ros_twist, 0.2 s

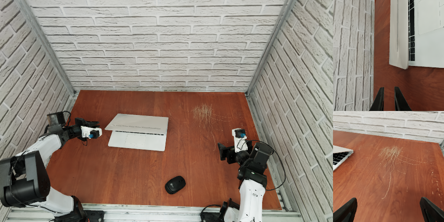R 286 -337 152, 87 24 -43, 26 -97 -1, 88. L 390 289 139, 66 -58 -48, -57 2 -82, 15. Camera -133 -76 900, 63 2 -78, 2 -100 -2

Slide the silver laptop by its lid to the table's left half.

right_twist: {linear: {x: 0.000, y: 0.000, z: 0.000}, angular: {x: 0.00, y: 0.00, z: 0.00}}
right_gripper: {position: 0.088}
left_twist: {linear: {x: 0.036, y: -0.074, z: -0.004}, angular: {x: -0.10, y: 0.62, z: 0.35}}
left_gripper: {position: 0.009}
